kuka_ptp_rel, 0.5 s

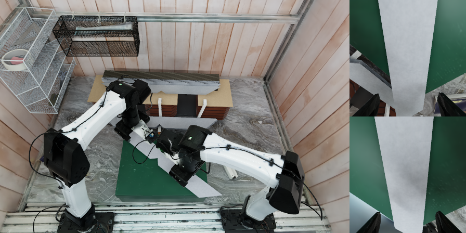R joints 62 90 80 -80 1 12, 132 -68 162, 0 1 -100, 75 -66 0, 74. L joints -30 108 101 -84 1 100, 299 130 163, -1 1 -100, -76 65 2, 74. Camera -123 -11 898, 56 -2 -83, -2 -100 1

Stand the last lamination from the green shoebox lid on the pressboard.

R: PTP_REL {A1 0.00, A2 0.04, A3 -1.10, A4 1.30, A5 0.02, A6 0.00}
R: GRIP(73.5)
L: PTP_REL {A1 0.03, A2 -0.28, A3 -1.41, A4 1.23, A5 0.03, A6 0.03}
L: GRIP(73.3)
